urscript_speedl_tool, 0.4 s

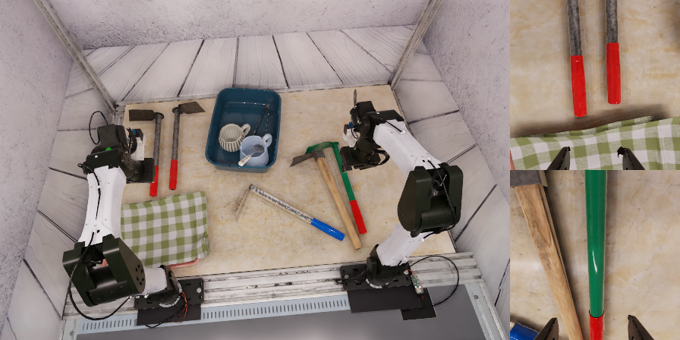R 294 853 467, -2 100 2, 99 2 15, 52. L -341 792 425, 0 92 40, 100 -1 2, 44. Camera 960, -2 88 48, 100 2 0

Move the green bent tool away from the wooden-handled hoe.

speedl(in_tool([0.004, 0.001, 0.005, 0.00, 0.03, 0.01]), a=5) # right
rq_move(111) # right
speedl(in_tool([0.000, 0.000, 0.000, 0.00, 0.00, 0.00]), a=5) # left
rq_move(135) # left
